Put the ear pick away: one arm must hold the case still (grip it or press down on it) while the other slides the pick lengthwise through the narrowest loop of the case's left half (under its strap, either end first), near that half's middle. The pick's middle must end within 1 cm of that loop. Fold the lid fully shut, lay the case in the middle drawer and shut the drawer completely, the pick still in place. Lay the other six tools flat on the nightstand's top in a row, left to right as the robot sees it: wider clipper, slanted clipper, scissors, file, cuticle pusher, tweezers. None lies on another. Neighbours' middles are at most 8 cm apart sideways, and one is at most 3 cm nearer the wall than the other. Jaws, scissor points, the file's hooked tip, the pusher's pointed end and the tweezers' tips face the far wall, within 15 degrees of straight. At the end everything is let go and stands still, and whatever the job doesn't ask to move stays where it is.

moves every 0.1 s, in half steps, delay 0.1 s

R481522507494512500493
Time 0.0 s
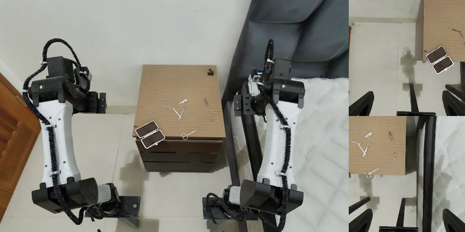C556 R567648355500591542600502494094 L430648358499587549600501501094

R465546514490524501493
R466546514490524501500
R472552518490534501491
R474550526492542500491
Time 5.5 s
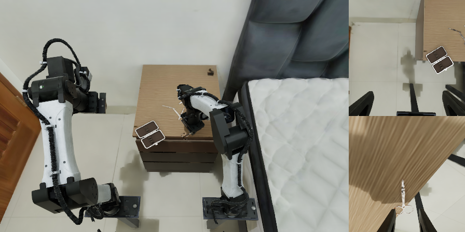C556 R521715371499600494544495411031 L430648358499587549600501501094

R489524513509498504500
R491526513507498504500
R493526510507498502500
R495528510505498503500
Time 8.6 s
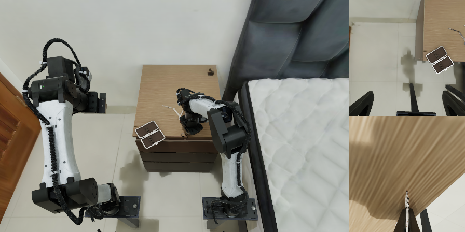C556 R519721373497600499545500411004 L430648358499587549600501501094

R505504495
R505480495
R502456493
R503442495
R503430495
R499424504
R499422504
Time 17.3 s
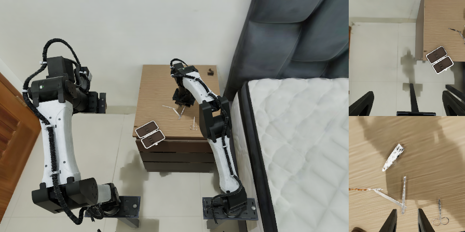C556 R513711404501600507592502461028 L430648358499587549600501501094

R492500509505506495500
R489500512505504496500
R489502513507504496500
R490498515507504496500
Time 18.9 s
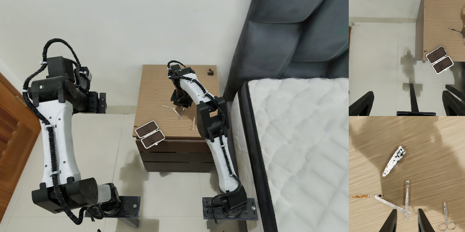C556 R512713405504600508591500458028 L430648358499587549600501501094

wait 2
R500512500500502500500
R500524500
R502526499
R503536495498504499500
R504536493
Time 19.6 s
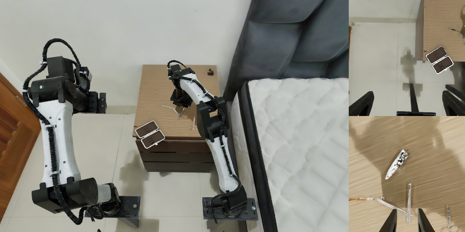C556 R511714406503599510590501457028 L430648358499587549600501501094

R504538493
R504534493
R505536490495502497500
R505536490495500497500
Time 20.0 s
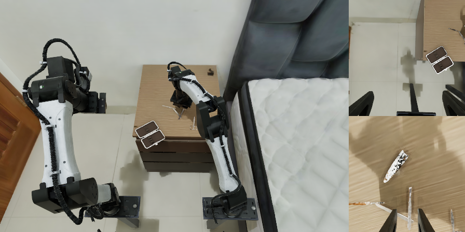C556 R511716406503599511590502456028 L430648358499587549600501501094

R505540488493500496500
R505540488493500496500
R505536490493500498500
R505532488495500497500
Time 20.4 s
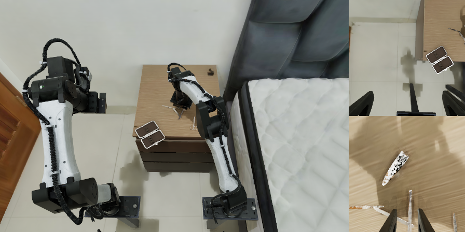C556 R511718407503599510590502456028 L430648358499587549600501501094

R505528488495500497500
R506528486493500498500
R505520488495500497500
R505520488495500497500
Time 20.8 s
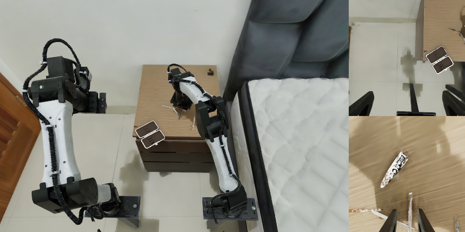C556 R511719407503599510590502456028 L430648358499587549600501501094

R505518488495500497500
R504512493
R501506498
R501506498
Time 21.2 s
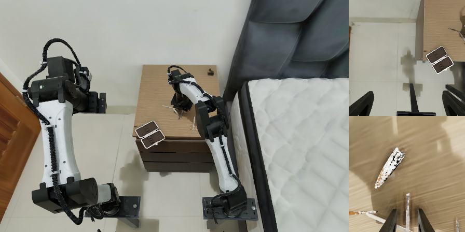C556 R512721405504600509590500456028 L430648358499587549600501501094

R501506498
R501506498
R501506498
R501506498
R501506498
R501506498
R501506498
R501504498
R501506498498500499472
R501504498498500499472
R503504497498500499490
R503504495
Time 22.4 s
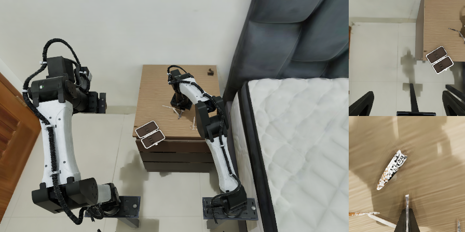C556 R512721406504599510590501456003 L430648358499587549600501501094

R503504495
R503504495
R503480495
R501456496
R501442496
R501430496
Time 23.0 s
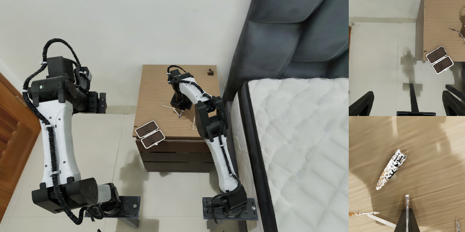C556 R512721406505600508590499456003 L430648358499587549600501501094

R500424500
R499424502
R499438502
R499450502505500503498
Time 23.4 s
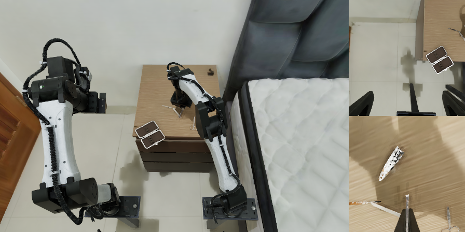C556 R512716405505600506590498456003 L430648358499587549600501501094

R519448494505494503498
R541436490505488505498
R563434480507480504498
R576412489515476508498
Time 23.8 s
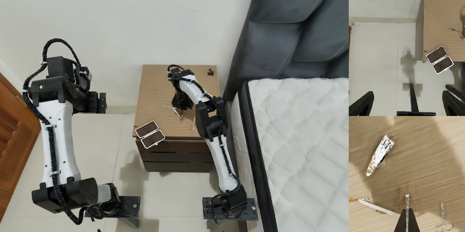C556 R515718400508600499591492459003 L430648358499587549600501501094

R557398509525478514498
R549400519530476516498
R548416513527472515498
R552430502523470514498
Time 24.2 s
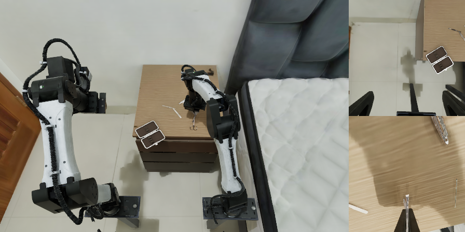C556 R529715396509600498594491466003 L430648358499587549600501501094

R559434502523470514498
R563434503525470516498
R566434504527470515498
R541434513527474513498
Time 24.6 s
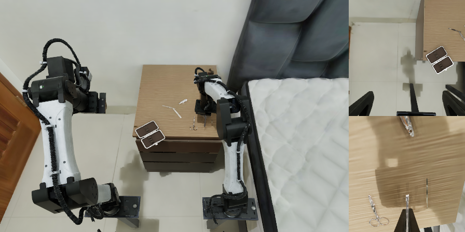C556 R542715390508600497597492477003 L430648358499587549600501501094

R536440517527476513498
R530448518527478513498
R531452512527480513497
R529448515526482511498
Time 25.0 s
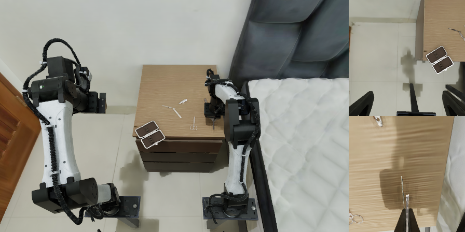C556 R550716387506600498599494485003 L430648358499587549600501501094

R521442523528484511498
R510444528528486511498
R502448529526490511497
R499450527526492509498
